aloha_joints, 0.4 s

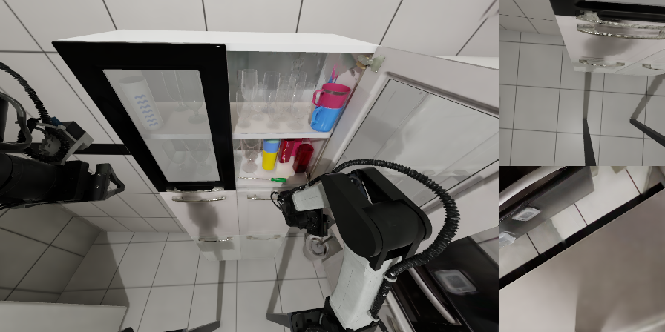R joints 7 113 49 -42 67 -41, 262 -365 38, 0 -93 -37, 85 -19 49, 0. L joints 13 77 98 -84 7 10, 276 282 311, 47 -1 -88, 1 -100 2, 94. Camera 54 -21 582, 69 -9 -72, -11 -99 2
[0.230, 1.346, 1.715, -1.464, 0.120, 0.183, 1.00, 0.118, 1.979, 0.856, -0.734, 1.175, -0.708, 0.00]

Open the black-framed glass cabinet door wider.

[0.230, 1.346, 1.715, -1.464, 0.120, 0.183, 1.00, 0.063, 1.958, 0.845, -0.665, 1.173, -0.805, 0.00]
